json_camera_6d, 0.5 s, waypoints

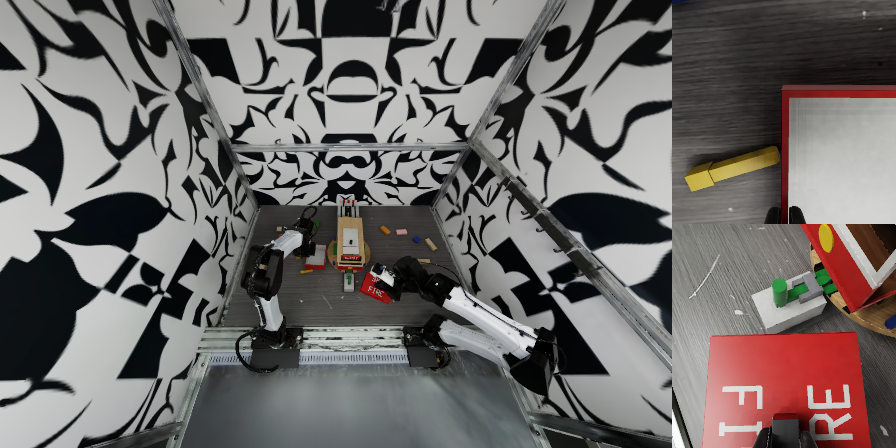R 175 247 767, -58 27 77, 42 -71 57, 12. L -148 154 964, 1 46 89, 100 5 -3, 3. Camera 904, 1 -62 -78
{"right": {"position": [0.175, 0.247, 0.767], "rotation": [-0.697, -0.653, -0.297, 0.419, -0.707, 0.570], "gripper": 0.012}, "left": {"position": [-0.148, 0.154, 0.964], "rotation": [0.062, -0.884, 0.463, 0.998, 0.052, -0.035], "gripper": 0.003}}

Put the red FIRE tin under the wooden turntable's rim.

{"right": {"position": [0.175, 0.247, 0.767], "rotation": [-0.697, -0.654, -0.295, 0.421, -0.706, 0.570], "gripper": 0.000}, "left": {"position": [-0.147, 0.139, 0.965], "rotation": [0.039, -0.915, 0.401, 0.999, 0.032, -0.025], "gripper": 0.000}}
